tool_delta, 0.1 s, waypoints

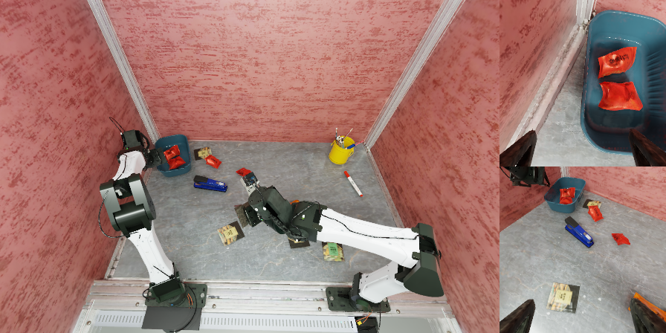R -2 625 363, -47 58 67, 82 -1 58, 92. L -428 753 632, -15 80 58, 91 -11 40, 91. Camera 876, 0 78 63, 100 0 0

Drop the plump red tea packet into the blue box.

R501500500499500500500 L501505487500500501501
